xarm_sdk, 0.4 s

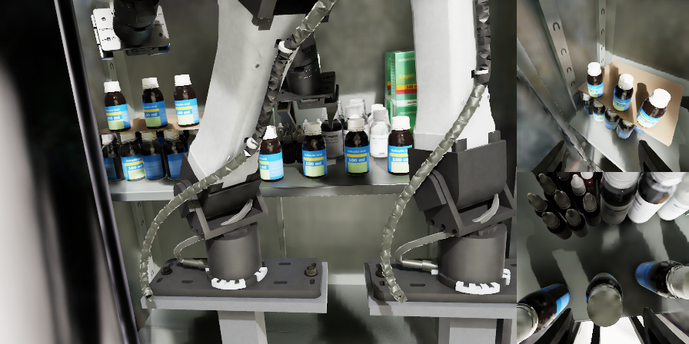R 349 49 109, 50 -7 -86, -8 -100 3, 64. L 256 343 269, 76 54 -36, 58 -82 1, 64. Camera -406 1 248, 94 20 -29, 18 -98 -10
right.set_servo_cartesian([349.2, 48.9, 108.8, 178.1, -30.5, -3.7])
right.set_gripper_position(588)
left.set_servo_cartesian([256.4, 343.4, 269.2, 178.4, -69.0, 36.8])
left.set_gripper_position(582)

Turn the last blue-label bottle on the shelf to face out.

right.set_servo_cartesian([323.7, 84.4, 147.9, 178.3, -31.8, -4.9])
right.set_gripper_position(595)
left.set_servo_cartesian([256.4, 343.3, 269.4, 178.4, -68.9, 36.7])
left.set_gripper_position(593)
